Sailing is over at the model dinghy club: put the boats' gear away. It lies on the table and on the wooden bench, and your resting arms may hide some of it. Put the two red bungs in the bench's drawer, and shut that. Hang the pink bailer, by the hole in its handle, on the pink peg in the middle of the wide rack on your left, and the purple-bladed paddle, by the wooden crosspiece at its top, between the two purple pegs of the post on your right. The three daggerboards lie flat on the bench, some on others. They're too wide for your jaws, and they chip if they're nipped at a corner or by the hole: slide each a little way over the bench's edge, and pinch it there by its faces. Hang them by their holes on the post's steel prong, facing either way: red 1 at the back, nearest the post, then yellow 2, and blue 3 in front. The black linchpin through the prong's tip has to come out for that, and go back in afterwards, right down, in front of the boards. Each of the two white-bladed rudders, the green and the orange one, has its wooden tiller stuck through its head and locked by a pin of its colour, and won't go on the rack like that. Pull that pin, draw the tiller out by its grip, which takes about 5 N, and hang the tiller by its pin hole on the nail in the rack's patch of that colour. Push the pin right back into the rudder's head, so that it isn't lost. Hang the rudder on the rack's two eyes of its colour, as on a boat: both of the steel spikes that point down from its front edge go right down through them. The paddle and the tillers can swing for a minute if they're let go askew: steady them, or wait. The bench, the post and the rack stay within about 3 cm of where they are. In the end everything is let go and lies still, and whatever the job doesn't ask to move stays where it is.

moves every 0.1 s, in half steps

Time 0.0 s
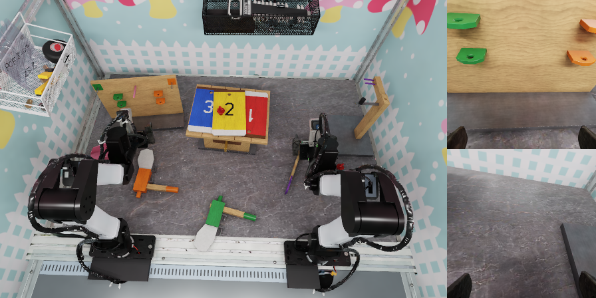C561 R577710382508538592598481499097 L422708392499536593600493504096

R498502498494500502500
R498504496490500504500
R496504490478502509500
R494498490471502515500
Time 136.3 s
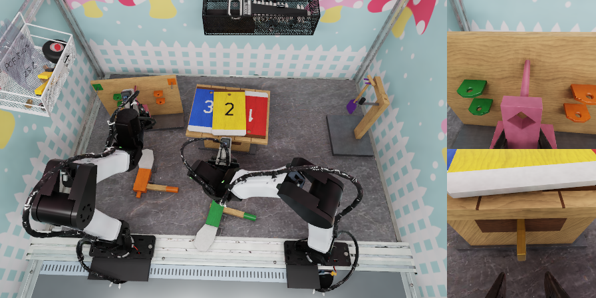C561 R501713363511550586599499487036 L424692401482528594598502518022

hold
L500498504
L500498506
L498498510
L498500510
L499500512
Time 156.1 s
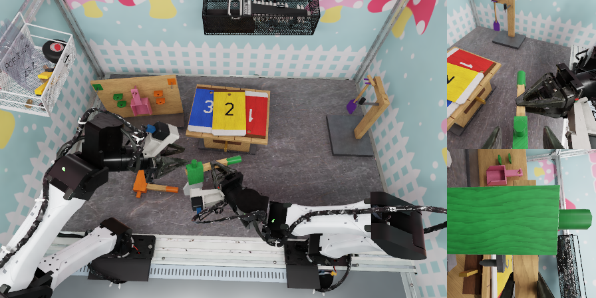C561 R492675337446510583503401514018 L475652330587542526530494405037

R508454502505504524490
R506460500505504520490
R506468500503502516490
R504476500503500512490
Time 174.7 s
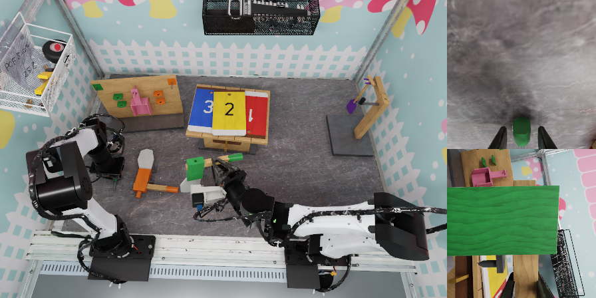C561 R492669337446503584513402512018 L403730348499600491600501494028

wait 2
L500492500
L500486502
L500466506
L501448512504500500500
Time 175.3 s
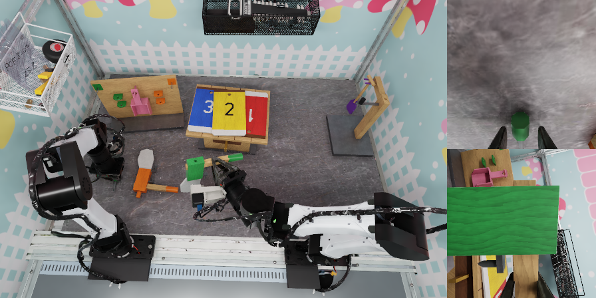C561 R492669337446503584513402512018 L403729347499599489600500494028

L511432512514504501500
L524422505520508501500
L545424488528516499500
L563432477530522495500
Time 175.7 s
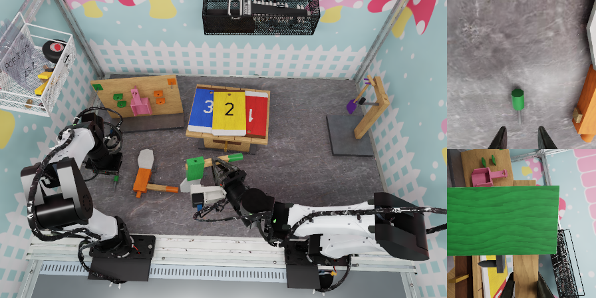C561 R492669337446503584513402512018 L406718348496600500599504490028

L559456473522518493500
L563462473524520491500
L567462475528522489500
L561466479526520489500
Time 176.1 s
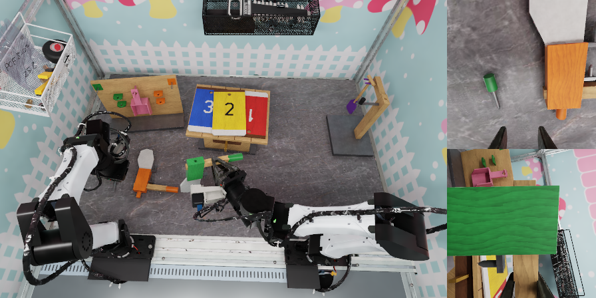C561 R492669337446503584513402512018 L414712342499599512598503479028

L565458481529520485500
L569458479529522483500
L563466479523520483500
L567460477525522481500
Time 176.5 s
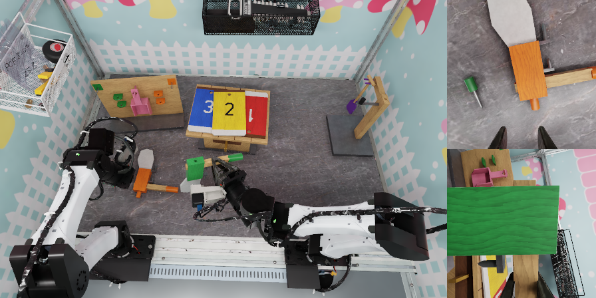C561 R492669337446503584513402512018 L423706338506597525595502468028

L571460475525522479500
L563468477521518479500
L567462475523520477500
L571460475523522473500
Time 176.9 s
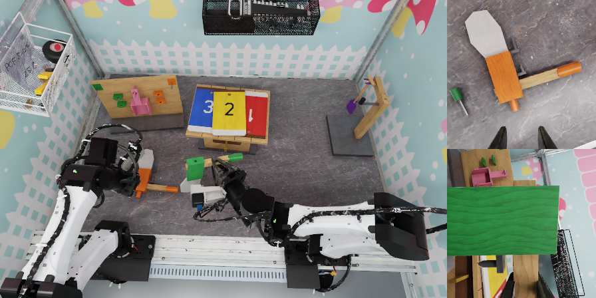C561 R492669337446503584513402512018 L431701333517592535590500457028

L563466477519520477500
L565462475519520473500
L571456475519522471500
L561462479515518475500
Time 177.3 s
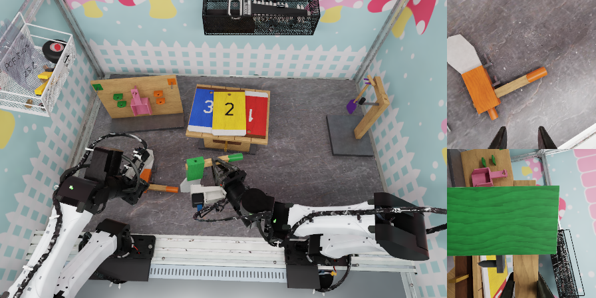C561 R492669337446503584513402512018 L440696328531586541583496445028

L565458477517520471500
L569452477519522467500
L559456483517518471500
L565448485517522467500
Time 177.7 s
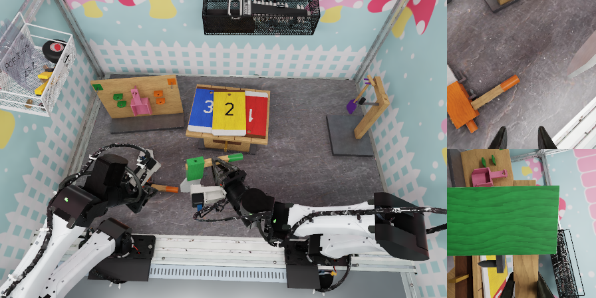C561 R492669337446503584513402512018 L448692323544581540575492435028

L572442489518524465500
L580426496524532459505
L582414506526536457505
L577406523528536457508
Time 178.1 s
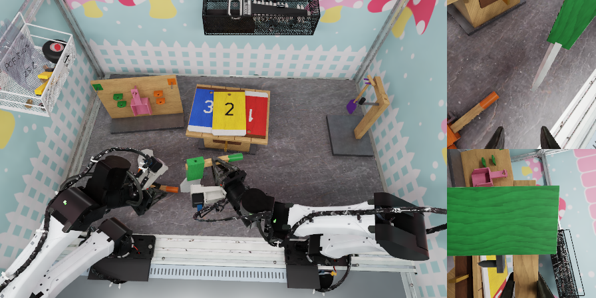C561 R492669337446503584513402512018 L456687321559572536564486425033

L577398531530542457506
L563408527528534465500
L561406523533536466500
L557408517535536466500
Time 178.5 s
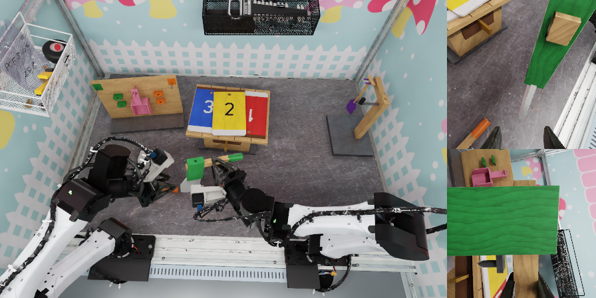C561 R492669337446503584513402512018 L463681324571563531552483416038

L553408518535532468500
L541420516531526473500
L537424512531522475500
L533426513529520477500
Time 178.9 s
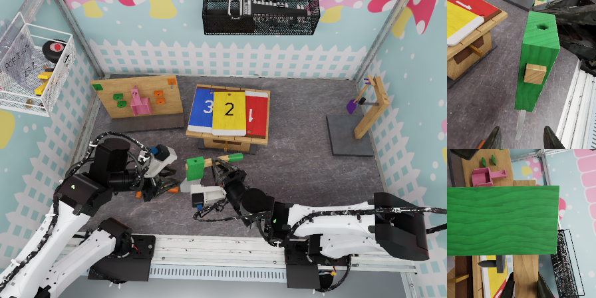C561 R492669337446503584513402512018 L467676326578556528542485411038

L533428513527520477500
L531430513527518479500
L529434513525516479500
L524436509525514481500
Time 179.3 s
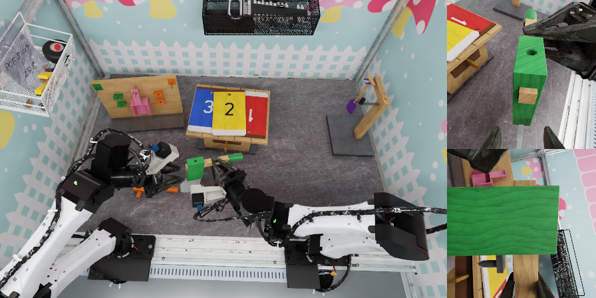C561 R492669337446503584513402512018 L470673327582552525537487408038

L522436509525514481500
L522436509525514481500
L520440509523512483500
L516444507521510483500
